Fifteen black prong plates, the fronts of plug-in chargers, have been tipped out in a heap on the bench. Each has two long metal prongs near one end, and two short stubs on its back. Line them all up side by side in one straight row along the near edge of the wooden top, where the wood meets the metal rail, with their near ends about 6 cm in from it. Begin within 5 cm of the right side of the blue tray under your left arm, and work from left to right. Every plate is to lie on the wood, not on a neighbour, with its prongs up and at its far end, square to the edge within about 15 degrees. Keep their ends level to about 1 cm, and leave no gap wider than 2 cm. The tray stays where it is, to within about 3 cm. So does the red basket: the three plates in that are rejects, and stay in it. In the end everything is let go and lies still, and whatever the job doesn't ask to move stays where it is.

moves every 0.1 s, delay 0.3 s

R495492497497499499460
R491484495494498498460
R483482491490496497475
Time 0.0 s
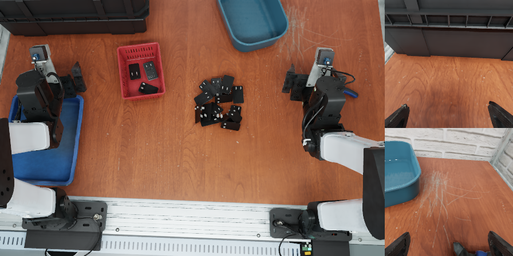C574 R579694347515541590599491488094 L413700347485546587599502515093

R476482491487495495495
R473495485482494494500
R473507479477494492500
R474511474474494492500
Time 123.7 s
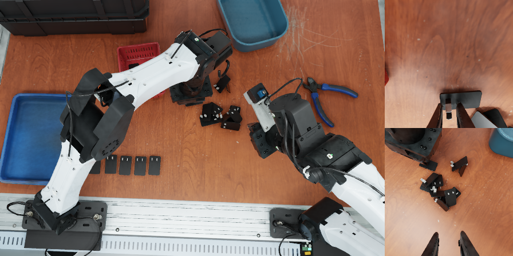C574 R538683305467581548583500556026 L500710328493600497597507521013

L501498501501500500495
L501498501
L501498501
L501498501500500500504
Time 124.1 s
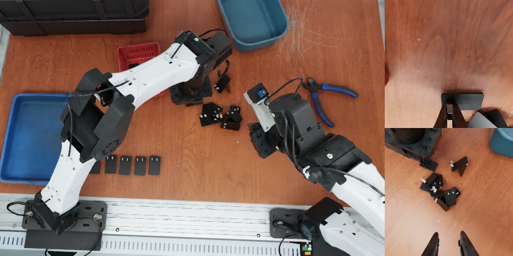C574 R538683305467581548583500556026 L500710328493600497597507521005

L500493500
L499489499
L498480498
L497470497
L497463497
L496459496
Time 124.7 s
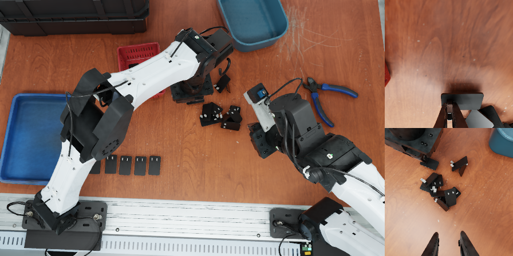C574 R538683305467581548583500556026 L501708329493600498597507521005

L496468495
L495478495
L495486494
L496489495
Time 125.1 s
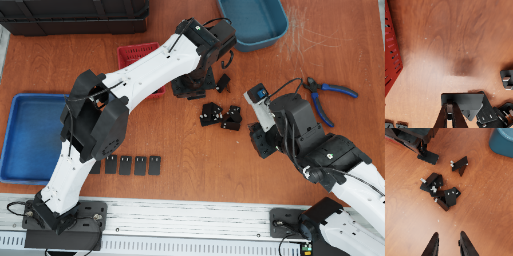C574 R538683305467581548583500556026 L501700330493600498597507521005

L498489497
L498489498
L499489498
L499491499
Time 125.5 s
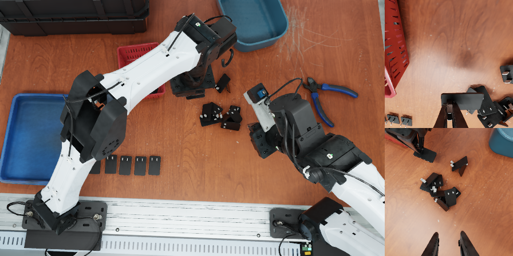C574 R538683305467581548583500556026 L500698329492600496597509521005

L499495499
hold
L499504498
L499504498
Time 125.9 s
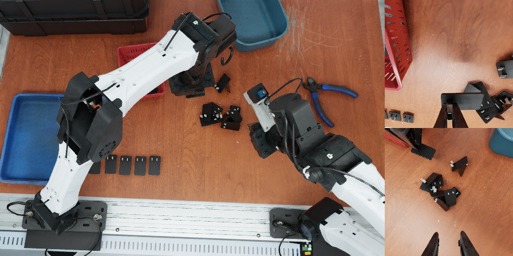C574 R538683305467581548583500556026 L500695329493600498597507521005

L499504499
L500503500
L500502500
L500502500
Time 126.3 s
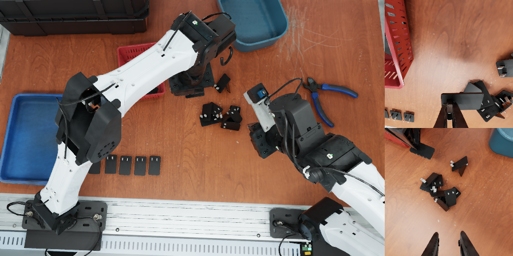C574 R538683305467581548583500556026 L500695328493600498597507521005

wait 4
L501501501499523500500
L501501501497547499500
L501501501496566499500
L501501501495576499500
L500502489497566499500
L498503477500553499500
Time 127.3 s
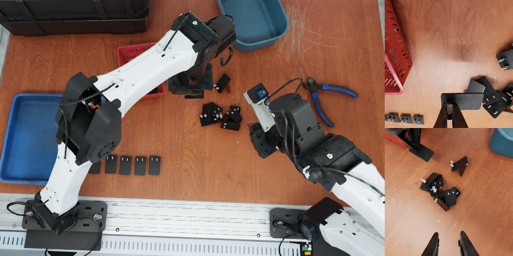C574 R538683305467581548583500556026 L500695328493600497600507498005

L496503467502542499500
L501495467504537496500
L507490471507534493500
L506492473507531493500
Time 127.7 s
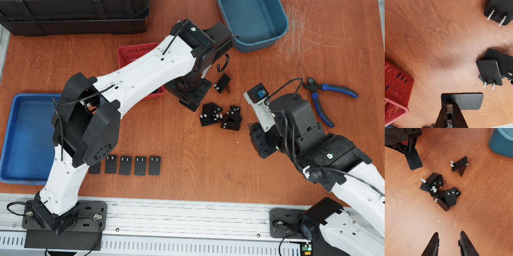C574 R538683305467581548583500556026 L496698322490599495582505442005

L503496472506529495500
L503498473506528495500
L504498474505527496500
L504498475505526496500
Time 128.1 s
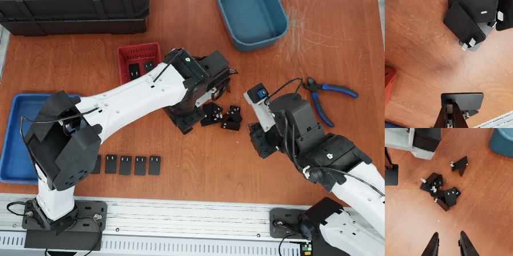C574 R538683305467581548583500556026 L494698309491600500558505419005

L505497477505524496500
L504498477505522496500
L503499479505521497500
L504500480504520497500
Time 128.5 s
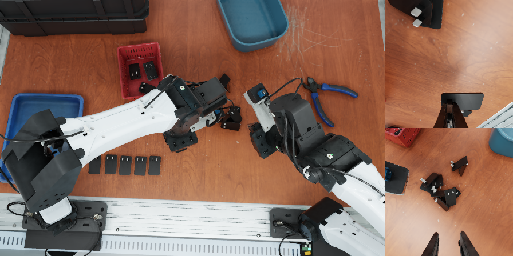C574 R538683305467581548583500556026 L491698298493600504535506406005

L504502482504518497500
L504505484504517497500
L505509489504515497500
L507512494503514497500
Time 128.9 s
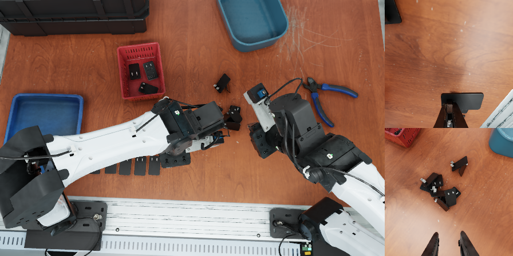C574 R538683305467581548583500556026 L490699290494600507514508401005

L508513500503509497500
L509512502503506496500
L510510503502504496500
L507509502501503497500
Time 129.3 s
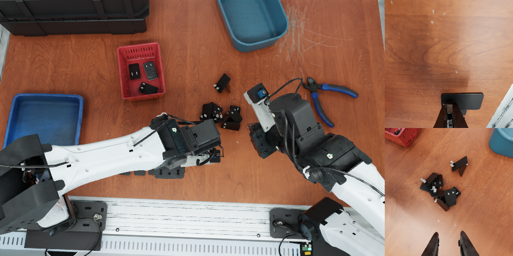C574 R538683305467581548583500556026 L488703285494599509500509400005

L505508502501502498500
L501509502
L499510502
L499509502
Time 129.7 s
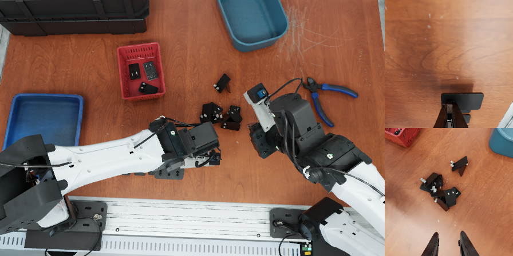C574 R538683305467581548583500556026 L488706286497599511497511401005

L502506502
L503503503
L504502503
L504502503
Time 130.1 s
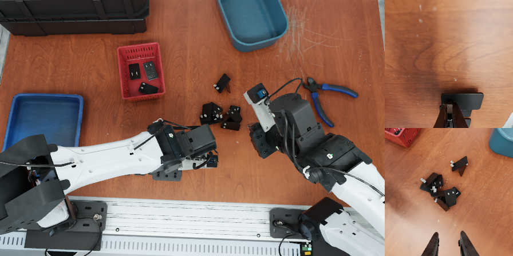C574 R538683305467581548583500556026 L487708285496599511496510401005

L503501503
L503501503
L503501503
L502501502
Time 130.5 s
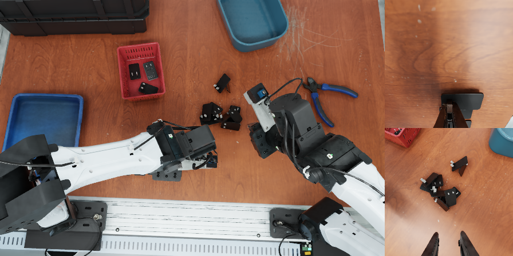C574 R538683305467581548583500556026 L487708285497599511496511401005

hold
hold
hold
hold
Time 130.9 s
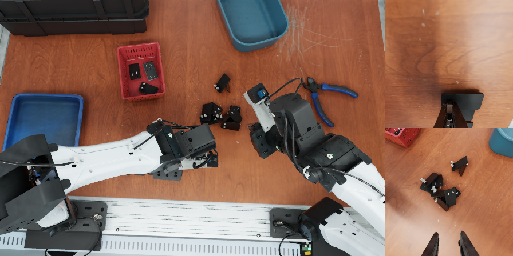C574 R538683305467581548583500556026 L488708286498599511496511401005

hold
hold
hold
hold
L501500500500499499514
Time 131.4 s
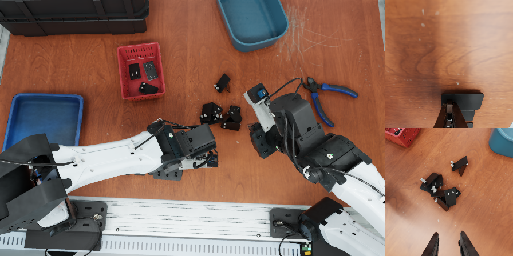C574 R538683305467581548583500556026 L488709286498599511496511401005

L501500500500499499514
L501500500500499500509
hold
hold
hold
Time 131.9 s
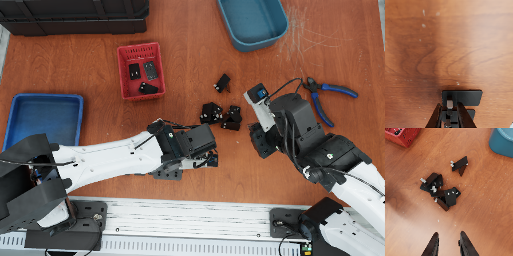C574 R538683305467581548583500556026 L488709286498599511496511401017

L500494499
L500489498
L501476497
L502464496
L505448502501497493500
L504438507501493489500
L505437514500489484518
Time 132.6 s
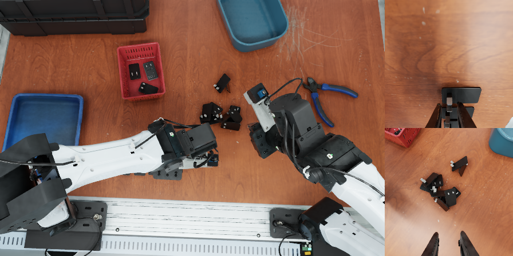C574 R538683305467581548583500556026 L488707286496599511496511401017

L506441521499486482518
L509456526497486482510
L514467529496488482500
L514477524496491484500
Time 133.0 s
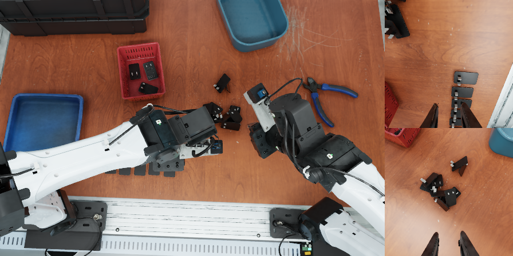C574 R538683305467581548583500556026 L490690290507599514505513401030

L518484527496492483500
L523490531496492482500
L522493527497494485500
L524492531498494483500
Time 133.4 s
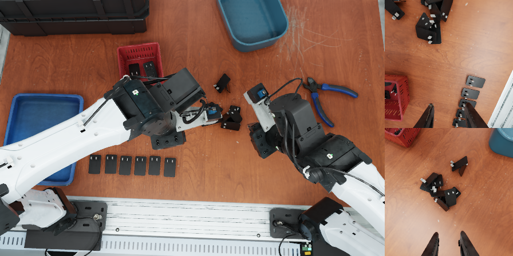C574 R538683305467581548583500556026 L492680300520597513521509403035

L527490534498493481500
L528490540498492479500
L528490541498492479500
L528493537498493479500
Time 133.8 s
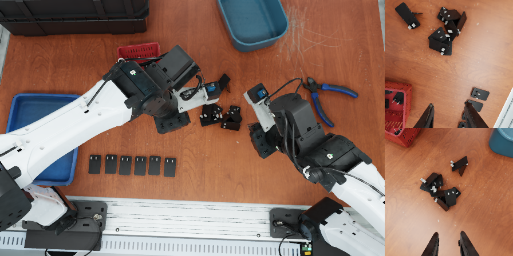C574 R538683305467581548583500556026 L495681309530595511531502405035

L528495535498493479500
L526500531498494480500
L525503529498494481500
L523506525498495482500
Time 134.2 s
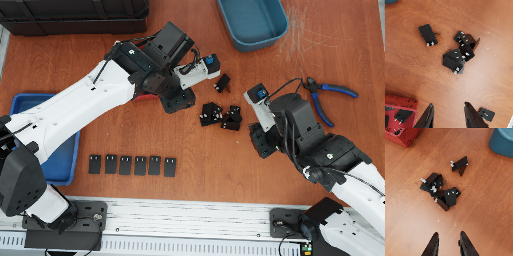C574 R538683305467581548583500556026 L500682321542590511541492409035

L520510521498496482500
L517514516497496484500
L514517512497496485500
L514516510497497485500
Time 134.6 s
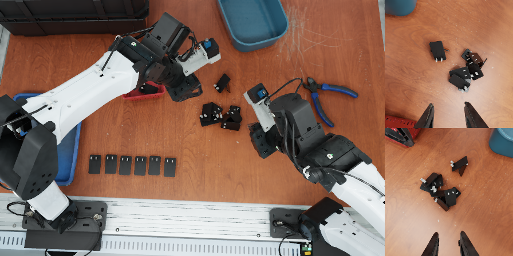C574 R538683305467581548583500556026 L505686329553584512546483413035

L513514509498497486500
L512507508499498488500
L511504508500499489500
L510503507500499490500
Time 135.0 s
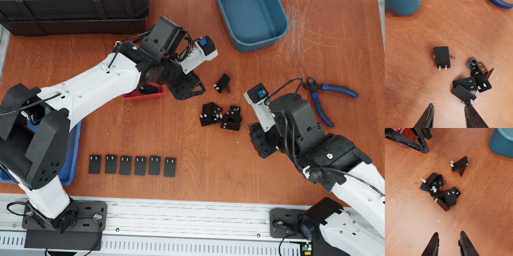C574 R538683305467581548583500556026 L507693332560579511549474417035

L509505505500500491500
L507505503499500493500
L507505502499500493500
L506504503499500493500
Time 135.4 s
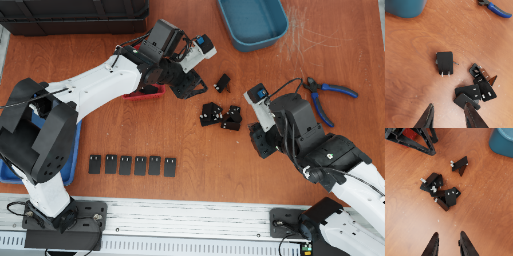C574 R538683305467581548583500556026 L508696334565575511550469419035

L506506503499500492500
L505507503499500493500
L505504501500500494500
L505500500501501495500
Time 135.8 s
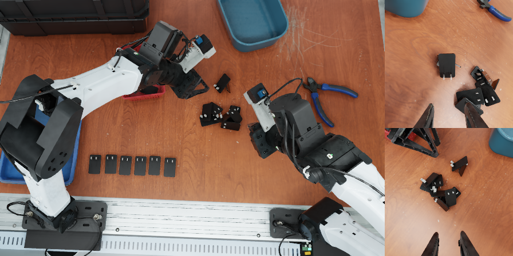C574 R538683305467581548583500556026 L509698335568573511550466420035

L505497500501501495500
L505497500501502496500
L504498499501502496500
L504498499501502496500
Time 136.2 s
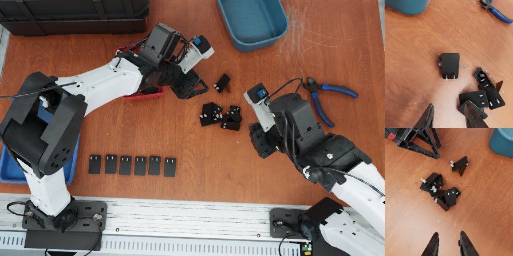C574 R538683305467581548583500556026 L509700336569572511550464422035

L503499499500502497500
L502499499
hold
hold
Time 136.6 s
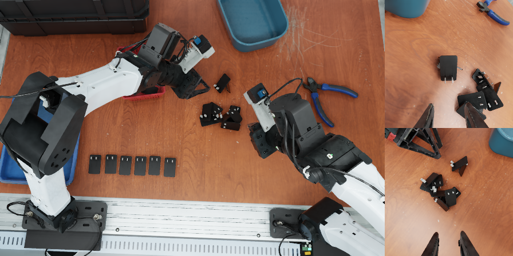C574 R538683305467581548583500556026 L510700336571570511549463421035

hold
hold
hold
hold
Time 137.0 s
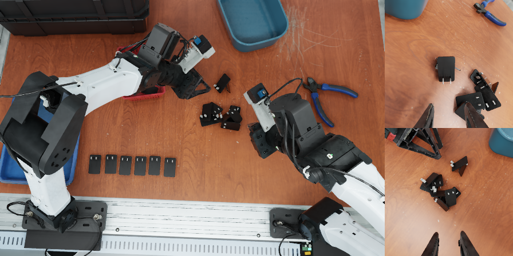C574 R538683305467581548583500556026 L510699336572569510548462421035

hold
L509507501501500500510
L518515502501500500510
L522518503501500500505
L524516505
L523506508503500499500
L521500511505499499500
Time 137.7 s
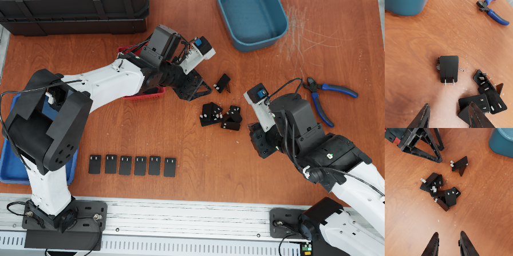C574 R538683305467581548583500556026 L511704336572569509548461421045

L517498511505499499500
L514499508504499500500
L511499505503499500500
L508499504503499501500
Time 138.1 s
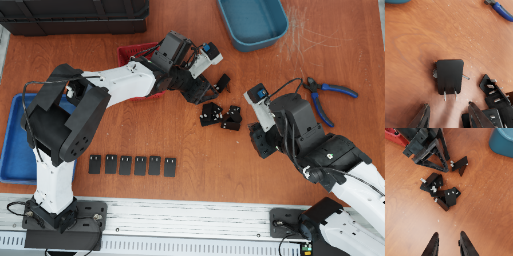C574 R538683305467581548583500556026 L516709336572569508547460421045

L506499502
L505499502
L505499502502499501494
L505499502502499501494
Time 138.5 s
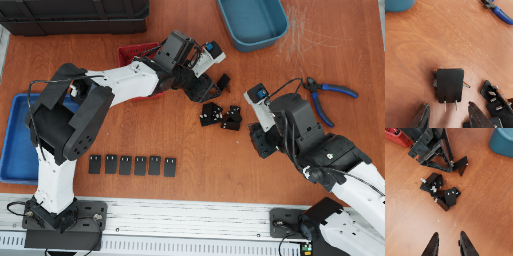C574 R538683305467581548583500556026 L518709337573568509547461421045

L505498502502499501489
L503498502501499500489
L502498502501499500489
L500498502501500500489
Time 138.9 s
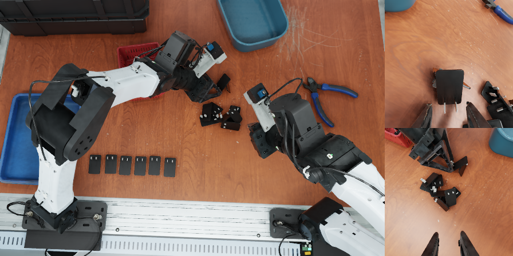C574 R538683305467581548583500556026 L519709337572569510547462421038

L500498502501500500489
L501498501500500500489
L500499500500500500490
L500500499500500500492
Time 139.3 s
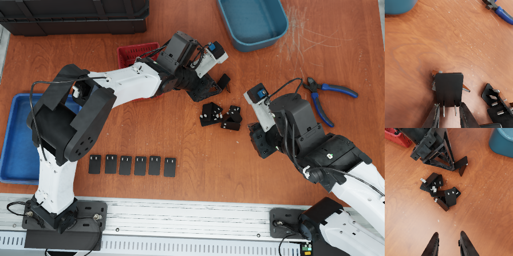C574 R538683305467581548583500556026 L519709337571569511548463421021

L499501499499500500492
L499501499499500500495
L499501499499500500495
L499496499499500500504
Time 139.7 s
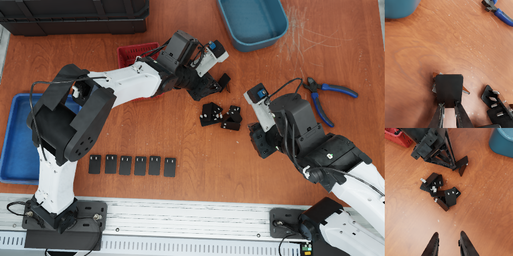C574 R538683305467581548583500556026 L520708338572569511548463421014

L499491498
L499480498
L499470498
L499460498
L500451499
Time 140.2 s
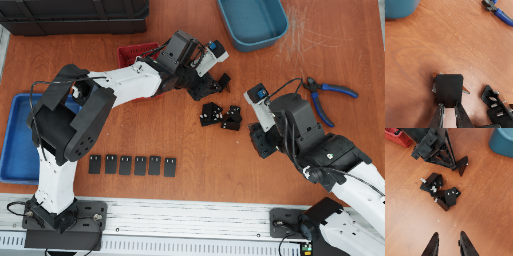C574 R538683305467581548583500556026 L519708338571569511548463421014

L501457500502500498500
L500469499
L499483497
L498489497
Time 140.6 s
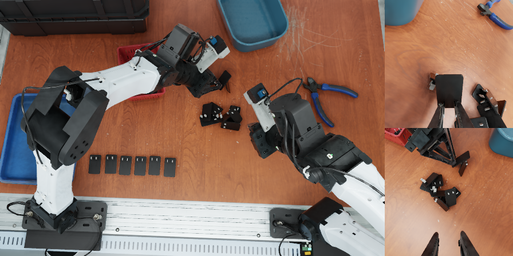C574 R538683305467581548583500556026 L519702338571570510549462421014

L499488498
L500487499
L500487499
L501487500
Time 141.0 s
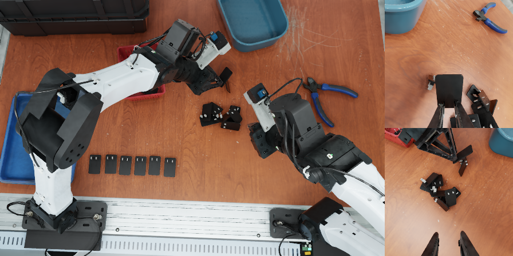C574 R538683305467581548583500556026 L519699338571570510549462421014

L501491501
L501497500
hold
hold
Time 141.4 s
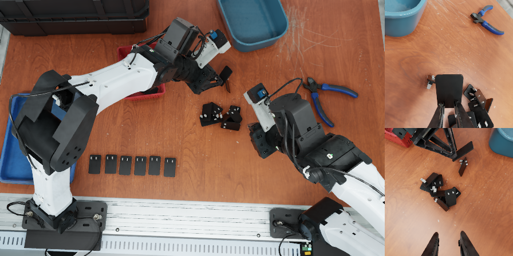C574 R538683305467581548583500556026 L519696338571569511549462421014

hold
L501501500517517503500
L501501500534532506500
L501501500548546509500
L500503499556553510500
L500503499560556511500
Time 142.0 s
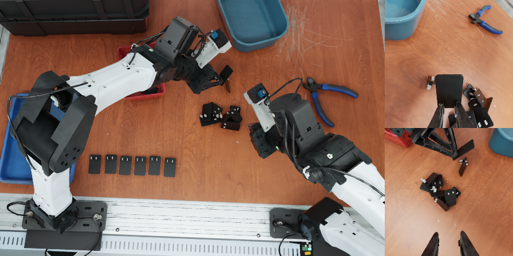C574 R538683305467581548583500556026 L519695338571569511544468416014

L500504499561558511500
L497504488548548514500
L494504478535536516500
L490503469525527518500
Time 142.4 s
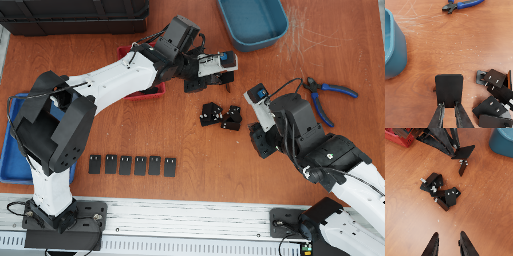C574 R538683305467581548583500556026 L519695338572569511499518402014

L485504464519521520500
L480510463515518522500
L476516463512517523500
L474519463510516524500
